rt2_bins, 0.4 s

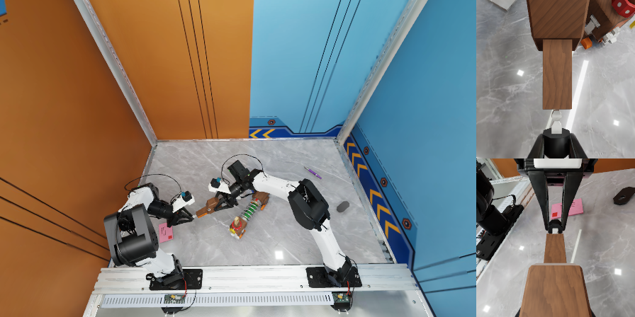R 264 159 99, -42 79 -44, 90 31 -30, 38. L 218 271 78, 1 -71 -70, -90 -31 30, 21. Camera -113 53 892, 63 0 -78, -1 -100 -2

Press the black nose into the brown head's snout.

0 128 128 128 128 128 128 255 129 126 129 128 127 128 255
